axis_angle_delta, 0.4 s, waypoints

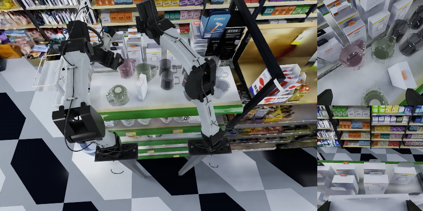R 548 30 314, 90 3 -43, 3 -100 0, 80. L 358 198 280, 57 -40 -72, -57 -82 0, 91. Camera -188 23 827, 47 -2 -88, -6 -100 -1

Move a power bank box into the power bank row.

right position: 3.3 -1.2 -4.5; rotation: -0.09 0.91 -0.40 3.6; gripper: 7.3
left position: 1.6 5.4 -0.6; rotation: 0.03 0.14 0.99 26.4; gripper: 9.2
